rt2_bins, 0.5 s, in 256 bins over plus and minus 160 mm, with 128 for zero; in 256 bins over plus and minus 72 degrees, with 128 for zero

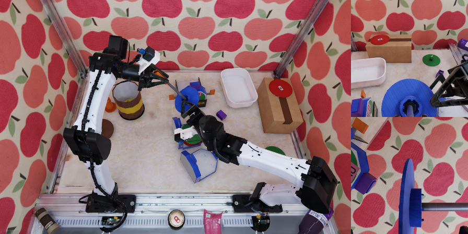R 309 -22 270, 90 35 -26, 1 58 81, 93. L 358 79 393, -1 -96 -26, -100 1 0, 20. Camera -141 50 963, 51 -1 -86, 0 -100 1

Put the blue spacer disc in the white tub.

0 128 128 128 128 128 128 0 128 128 128 128 128 128 255
